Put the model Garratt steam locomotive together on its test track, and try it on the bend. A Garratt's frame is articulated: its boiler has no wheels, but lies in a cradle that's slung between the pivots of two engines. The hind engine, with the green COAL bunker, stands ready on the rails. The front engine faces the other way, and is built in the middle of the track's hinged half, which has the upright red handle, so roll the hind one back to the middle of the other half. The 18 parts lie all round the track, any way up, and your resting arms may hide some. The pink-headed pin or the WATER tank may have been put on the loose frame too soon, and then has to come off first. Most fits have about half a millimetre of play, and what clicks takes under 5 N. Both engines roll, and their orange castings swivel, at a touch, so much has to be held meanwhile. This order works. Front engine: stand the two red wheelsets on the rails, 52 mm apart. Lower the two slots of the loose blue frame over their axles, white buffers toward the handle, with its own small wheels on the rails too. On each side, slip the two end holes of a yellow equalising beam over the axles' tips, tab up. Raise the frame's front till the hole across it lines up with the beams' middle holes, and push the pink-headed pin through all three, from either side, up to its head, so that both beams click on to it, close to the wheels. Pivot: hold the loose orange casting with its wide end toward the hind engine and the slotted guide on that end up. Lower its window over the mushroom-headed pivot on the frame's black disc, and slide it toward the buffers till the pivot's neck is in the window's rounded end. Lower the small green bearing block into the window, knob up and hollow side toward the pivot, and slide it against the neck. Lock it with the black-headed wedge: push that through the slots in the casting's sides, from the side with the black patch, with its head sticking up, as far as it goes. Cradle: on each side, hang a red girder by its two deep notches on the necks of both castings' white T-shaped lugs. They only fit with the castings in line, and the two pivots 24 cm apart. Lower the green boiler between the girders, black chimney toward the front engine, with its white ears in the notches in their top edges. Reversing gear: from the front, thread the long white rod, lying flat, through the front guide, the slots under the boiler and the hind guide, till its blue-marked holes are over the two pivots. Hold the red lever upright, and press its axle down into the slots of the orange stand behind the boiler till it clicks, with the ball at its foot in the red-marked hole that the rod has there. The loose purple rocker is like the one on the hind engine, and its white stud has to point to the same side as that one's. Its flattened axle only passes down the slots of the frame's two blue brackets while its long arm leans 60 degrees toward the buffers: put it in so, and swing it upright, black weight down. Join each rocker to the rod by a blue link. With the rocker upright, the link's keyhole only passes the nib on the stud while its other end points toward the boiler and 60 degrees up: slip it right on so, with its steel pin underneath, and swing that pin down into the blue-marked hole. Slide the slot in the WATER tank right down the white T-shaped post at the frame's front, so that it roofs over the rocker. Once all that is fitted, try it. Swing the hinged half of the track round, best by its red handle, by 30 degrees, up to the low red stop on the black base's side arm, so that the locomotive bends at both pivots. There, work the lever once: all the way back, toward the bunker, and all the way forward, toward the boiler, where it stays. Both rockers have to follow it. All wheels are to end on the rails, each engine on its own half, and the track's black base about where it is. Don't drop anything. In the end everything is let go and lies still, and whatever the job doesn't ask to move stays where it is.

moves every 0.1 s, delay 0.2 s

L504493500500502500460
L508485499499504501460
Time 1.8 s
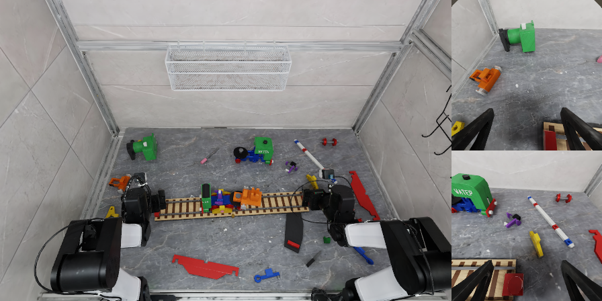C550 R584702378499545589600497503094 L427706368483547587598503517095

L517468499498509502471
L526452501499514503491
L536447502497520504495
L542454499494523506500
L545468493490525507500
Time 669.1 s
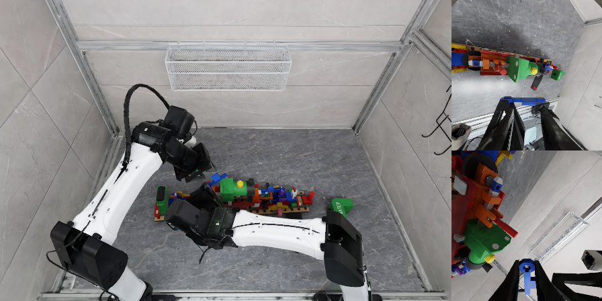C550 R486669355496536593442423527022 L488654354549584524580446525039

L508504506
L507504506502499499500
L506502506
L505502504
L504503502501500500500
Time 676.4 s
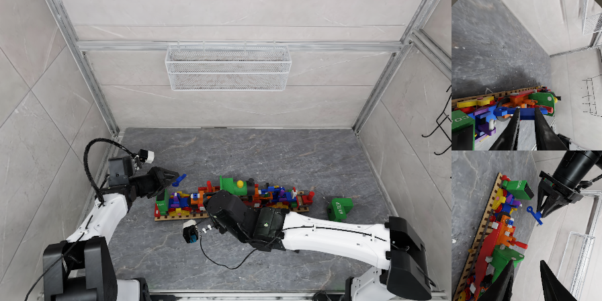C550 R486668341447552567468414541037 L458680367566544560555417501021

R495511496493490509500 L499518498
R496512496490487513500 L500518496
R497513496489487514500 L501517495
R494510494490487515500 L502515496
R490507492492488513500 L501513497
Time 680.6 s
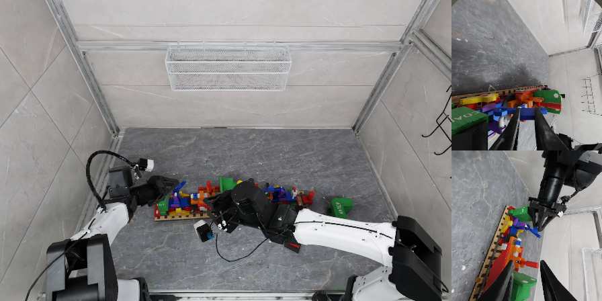C550 R484671338424547544478417551037 L457685364567542561552415501021

hold
L501500497499501498490
L501500494497502496490
L502500492496502495490
L503499489495503493490
L504498488495504493490
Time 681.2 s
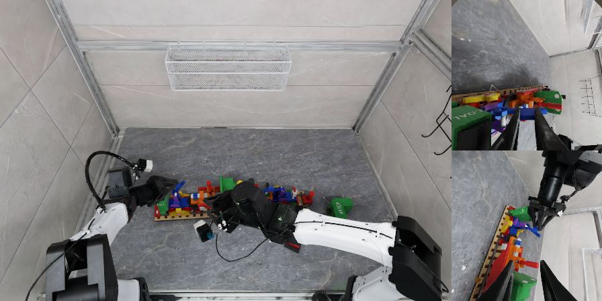C550 R484671338424547544478417551037 L456686363567543561551414504021

L503498488495503492490
L504498487495504492490
L507498487495505492490
L509498488495505493490
L510499488496505493490
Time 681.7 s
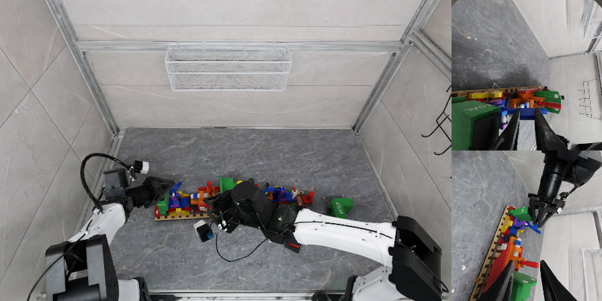C550 R484672338424547544478417551037 L454686363566542562549413507021

L510499489496505493490
L510499489496505493490
L510499489496505494490
L509500490496505494490
L508501491496504495490
L500500500500500500490
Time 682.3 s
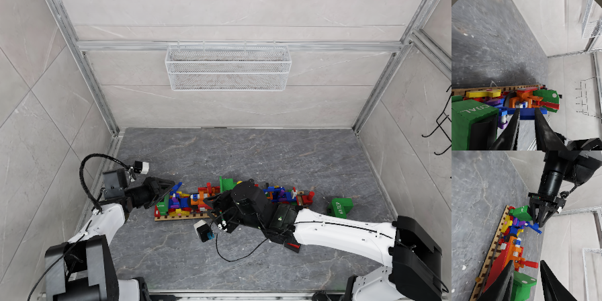C550 R484672338424547544478417551037 L455685362569541560547412506021

L500500500500500500490
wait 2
L500500504502499502490
L500500507504499504490
L499500507504499504490
L498500509505498505490
L498500510505498507490
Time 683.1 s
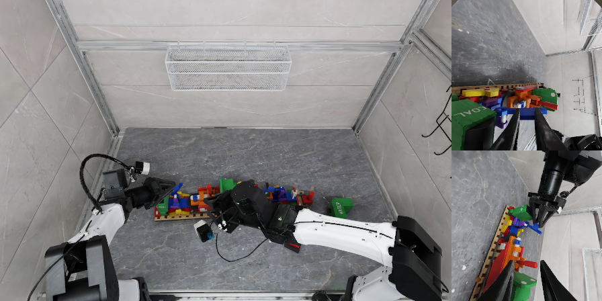C550 R484672338424547544478417551037 L456684361570540560546411505021

L500501511505498507490
L501501511506498507490
L500501510505498506490
L498501509505498506490
L497501509504497505490
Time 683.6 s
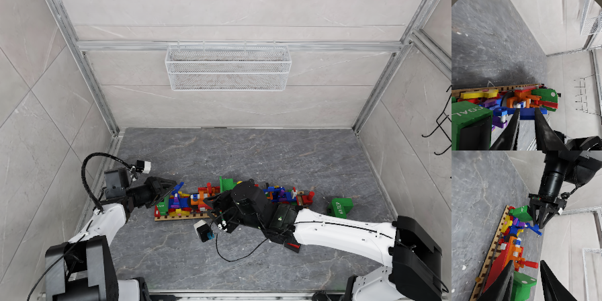C550 R484672338424547544478417551037 L456684362569540560548412503021

L497501509504498505490
L497501509504498505490
L497501508504498504490
L497501506503498503490
L497501506503498503490
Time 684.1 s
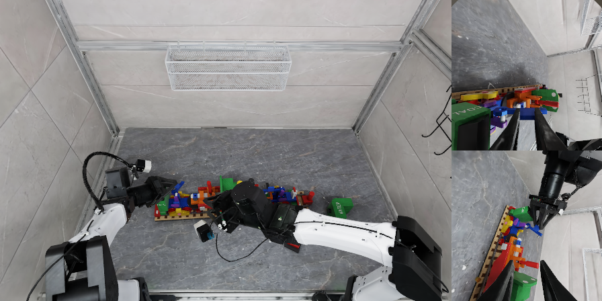C550 R484672338424547544478417551037 L457684363568541561550413503021

L496500506502498503490
L497499505502499502490
L497498504
L498498504
L499497503
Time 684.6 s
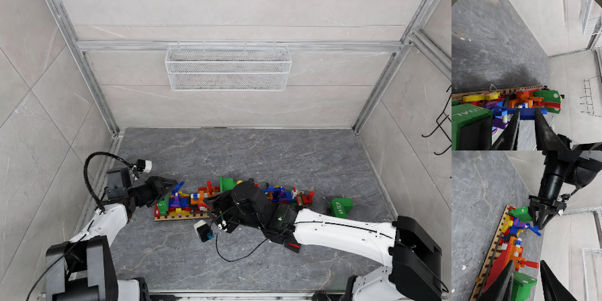C550 R484672338424547544478417551037 L456685363567542562551414503021

L499497503
L499496502
L499497502
L499497502
L499497502
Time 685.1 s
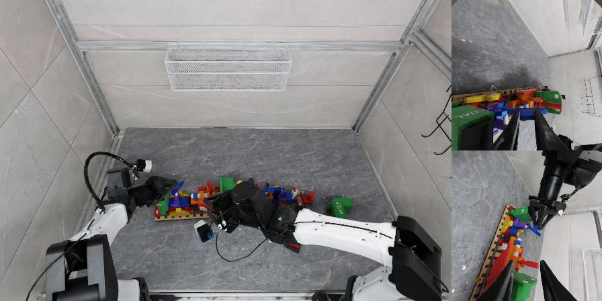C550 R484672338424547544478417551037 L456686364566542562552415502021

L499497502
L500497501
hold
hold
hold
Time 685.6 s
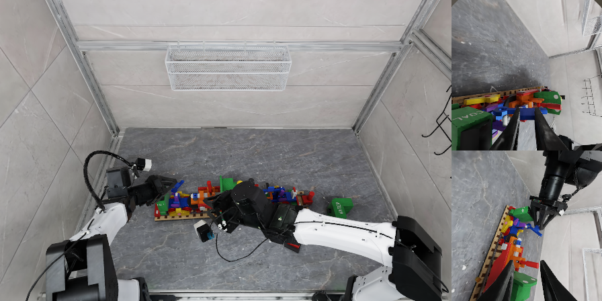C550 R484672338424547544478417551037 L456685364566541562552415501021

L502500499499500501490
L503501499498500502490
L504501499497500503490
L505503499495500504490
L506504498494500504490
L505506497494500504490
L503507496495500503490
